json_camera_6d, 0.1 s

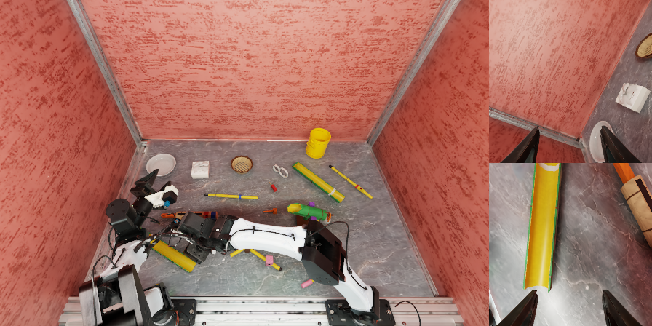R -165 278 809, -46 42 78, 41 -68 61, 60. L -273 51 797, 33 -74 59, 44 67 60, 60. Camera 883, 1 -63 -77
{"right": {"position": [-0.165, 0.278, 0.809], "rotation": [-0.788, -0.598, -0.143, 0.408, -0.683, 0.606], "gripper": 0.060}, "left": {"position": [-0.273, 0.051, 0.797], "rotation": [0.834, -0.065, -0.548, 0.444, 0.669, 0.596], "gripper": 0.060}}

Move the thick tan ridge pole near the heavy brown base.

{"right": {"position": [-0.175, 0.255, 0.831], "rotation": [-0.803, -0.534, -0.263, 0.256, -0.710, 0.656], "gripper": 0.061}, "left": {"position": [-0.275, 0.051, 0.793], "rotation": [0.839, -0.061, -0.540, 0.439, 0.661, 0.608], "gripper": 0.061}}
